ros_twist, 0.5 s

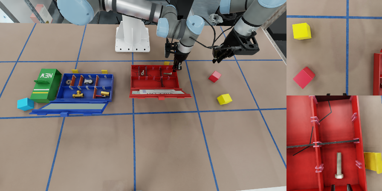R 327 269 71, 0 0 -100, -99 11 0, 23. L 386 448 218, 0 0 -100, -1 -100 0, 24. Camera 803 7 704, -41 7 -91, 5 100 5

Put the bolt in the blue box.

right_twist: {linear: {x: -0.003, y: -0.026, z: -0.035}, angular: {x: 0.00, y: 0.00, z: -0.02}}
right_gripper: {position: 0.023}
left_twist: {linear: {x: 0.000, y: 0.000, z: 0.000}, angular: {x: 0.00, y: 0.00, z: 0.00}}
left_gripper: {position: 0.024}
